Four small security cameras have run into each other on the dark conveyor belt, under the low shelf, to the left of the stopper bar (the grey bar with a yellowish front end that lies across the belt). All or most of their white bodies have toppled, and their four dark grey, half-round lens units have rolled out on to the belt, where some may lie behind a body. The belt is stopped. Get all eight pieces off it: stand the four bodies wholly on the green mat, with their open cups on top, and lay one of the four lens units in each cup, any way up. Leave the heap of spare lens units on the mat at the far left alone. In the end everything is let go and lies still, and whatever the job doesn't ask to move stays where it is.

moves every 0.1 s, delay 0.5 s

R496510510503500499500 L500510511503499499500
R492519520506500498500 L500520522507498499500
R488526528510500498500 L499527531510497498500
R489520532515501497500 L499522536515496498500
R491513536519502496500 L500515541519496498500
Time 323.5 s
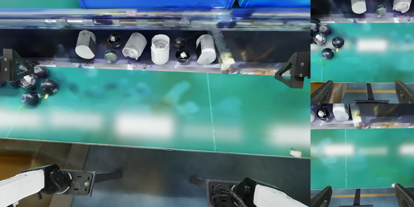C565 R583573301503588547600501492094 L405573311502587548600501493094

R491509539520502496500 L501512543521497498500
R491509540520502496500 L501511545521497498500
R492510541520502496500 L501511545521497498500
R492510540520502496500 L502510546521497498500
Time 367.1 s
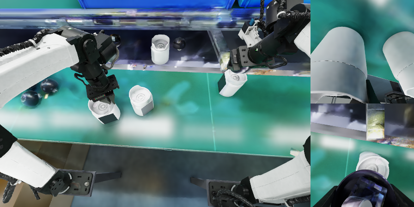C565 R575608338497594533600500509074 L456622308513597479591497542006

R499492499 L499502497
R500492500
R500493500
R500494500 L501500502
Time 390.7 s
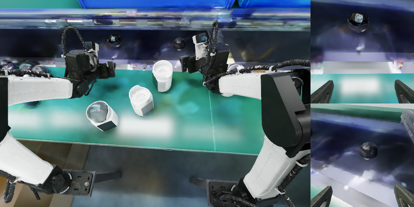C565 R537628371471540587595503530093 L437633366514553584599490489093

R505506521506514501500 L502481533517505502500
R503511522506513501500 L502484535517505503500
R505513514504511501500 L501486526513505503500
R507514511503509501500 L502487522511505502500
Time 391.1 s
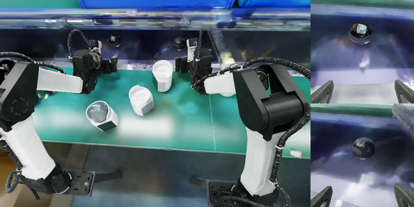C565 R533636378484538591598501517093 L436638379515542590599493487093

R509511512503509501500 L503484522510505502500
R510510514503509501500 L503484523510505502500
R510512512502508501500 L503486520509504502500
R509515509501508501500 L502489518508504502500
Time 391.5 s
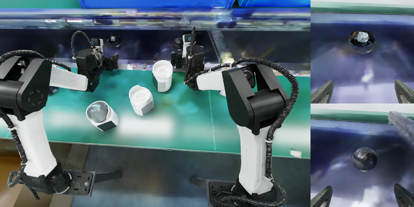C565 R530635385489533594599499511093 L435640387515534593599495486093

R509517508500507501500 L502490517508504502500
R509519508499507500500 L502489518508504502500
R508519507499507500500 L502488517508504502500
R510519505499507500500 L502487514507504502500
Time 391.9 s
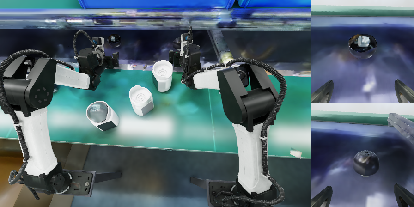C565 R529635388491531595600499509093 L436640391515531594599496485093

R510518502499507500500 L501486511507504502500
R511516501499507500500 L501487509507504501500
R511516501499507500500 L501487509506504501500
R510517501499507501500 L501487509506504501500
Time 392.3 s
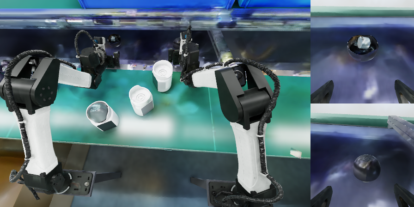C565 R528635391492529595600499509093 L436641394515530594599497485093

R510516501499507501500 L502487509506504501500
R509514500499506501500 L501489508506503501500
R506508500500504501500 L501492505504502501500
R504500501 L502497502
R502497501
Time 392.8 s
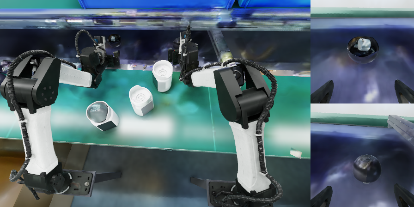C565 R528636392493530595600499508093 L436641395516529594599497484093

R500496501
R500496501
R500497500
R500498500
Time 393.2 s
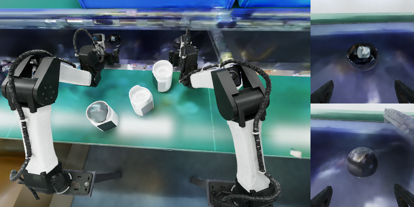C565 R530641391498532595600499503093 L436638397518525595598499482093

hold
hold
hold
hold
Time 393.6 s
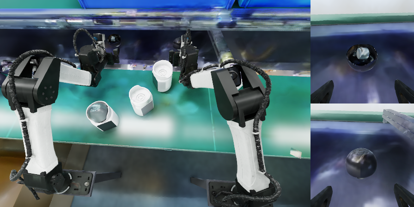C565 R530640392498531595600500502093 L436638397518524595598499481093

hold
R498504507 L501500509
R497507516 L501500518
R496510524 L502503525
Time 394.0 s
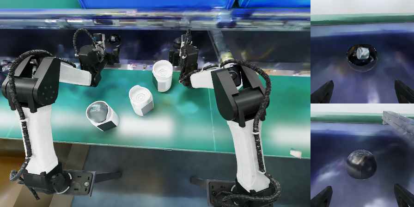C565 R530640392498530595600500502093 L436638397518524595598499481093

R496513526 L502509525497500500500
R497517525496499498500 L502515525495500501500
R500519525495499498500 L503516525495500501500
R502520523494499498500 L503519523494500501500
R504520521494499498500 L503521520494500501500
R504520517493499498500 L503521516493500501500
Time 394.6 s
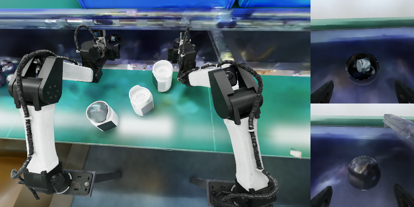C565 R529639396498527596600501502093 L437636403519520596598499481093

R503519514493499498500 L502520513493500501500
R502517508493498497500 L501516506494500501500
R502515503494498498500 L501514501494500501500
R502514500494498498500 L500513498495500501500
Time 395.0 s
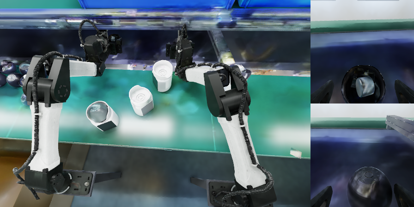C565 R527641406498525597600502501093 L439636414519518596598499481093

R502512500495499498500 L500511498495500501500
R502511500496499498460 L500510498496500501460
R503510500496499498460 L500509498496500501460
R502509499496499498460 L500507499497500500460
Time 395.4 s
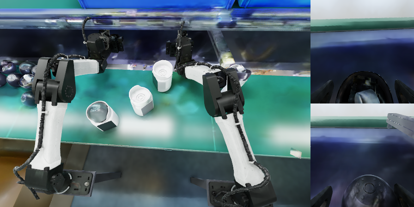C565 R528643411499526596600501501093 L439639419519520596598499481093

R501509499497499498460 L500507499497500500460
R501509499497499498460 L500507499497500500460
R501508499497499499460 L500507498
R501502497 L500503497
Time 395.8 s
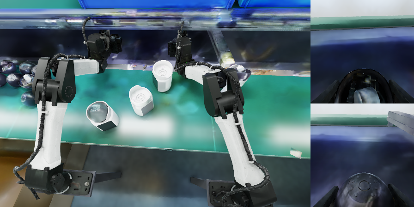C565 R528644411499528596600501501073 L439640418519522596598499481075

R501495496 L499498496
R501489494 L499492493499501500490
R501483493 L499486490499502500490
R502481486498498496490 L499485485502506499490
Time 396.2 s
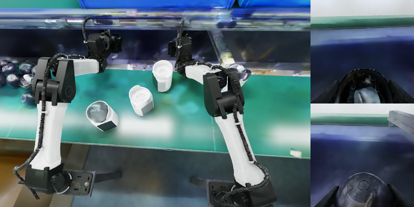C565 R528644411498529596600500502071 L439640419519522596598499481075

R502479480499496493490 L499484482505511498490
R501477477501494490490 L499482482508514497490
R500475477503493488490 L498480482510516496490
R499474476505492487490 L499478479511517496490
R499473474506491486490 L500477476512517496490
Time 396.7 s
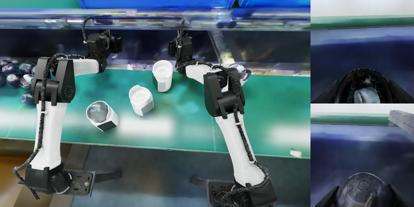C565 R528644410497530595600500503071 L439640418519523595598499481075

R499471472506490486490 L503473468510518497490
R499470471506489485490 L506470462508518497490
R500467470505488485490 L510467456505517498490
R500465470504487485490 L514463454503516499490
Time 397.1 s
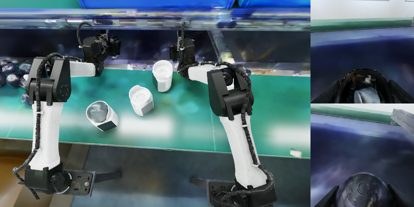C565 R529645403494533594599490509072 L439640413531517594595497469075

R500462470502486487490 L516459453502514500490
R500457471502486489490 L516455455502512501490
R501451472501487492490 L516451457502510501490
R501444474502488494490 L516447458502509502490
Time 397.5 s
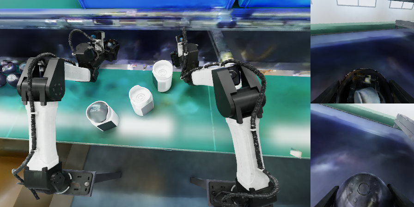C565 R530643394490535593596478519072 L439639405545512589589496455075

R500438476502488497490 L516449458501508502490
R500435477502488498490 L518454457499507503490
R500435477500489499490 L520460455498507503490
R500439475499489500490 L519464454496507503490
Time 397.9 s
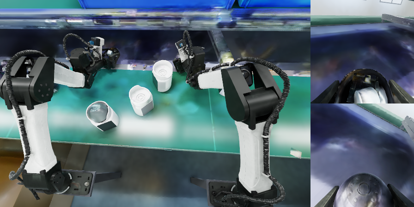C565 R531643384482543589589468533072 L442638390554520582584491446075

R499443473496489500490 L517467454495506504490
R498447471495489500490 L516468454494505504490
R495449469493489500490 L516469454494505505490
R493446471493489500490 L514472453494504505490
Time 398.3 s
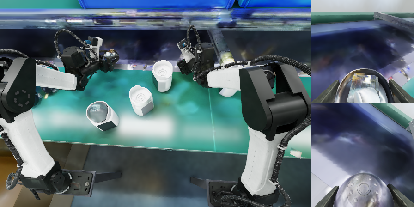C565 R533637377475550583583466545072 L445630378558526577581489443075

R488442473493489500490 L512476453493503506490
R486440474493490500490 L510479453493503506490
R482443473492490500490 L510481453493504507490
R477449472490491499490 L510481453493504507490
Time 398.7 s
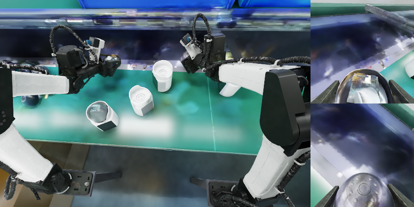C565 R534629369469560574577471556072 L451624364561536570578486439075

R472455471489492499490 L510482452494505508490
R467461470488492499490 L510483452495506509490
R473472475491494499490 L505488464497505507490
R478482477490495499490 L503489468499506508490
